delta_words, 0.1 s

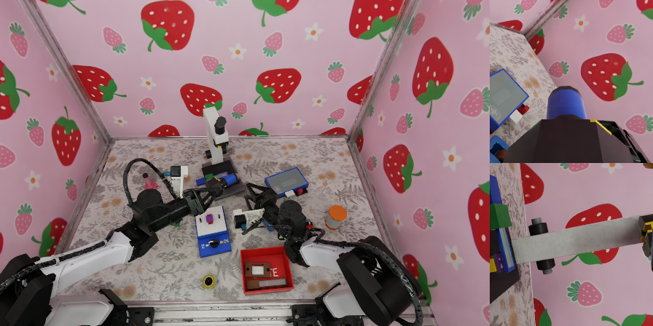R 10 699 463, -64 6 77, 13 -98 18, 53. L -99 640 428, 82 6 57, 42 -73 -53, 56. Camera 884, 0 77 64, 100 1 0

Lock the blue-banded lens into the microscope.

R left 10 up 43 near 19 tipaway 13 ccw 3 tipleft 1 open 1 L right 2 up 10 tipaway 1 cw 1 tipright 1 close 41
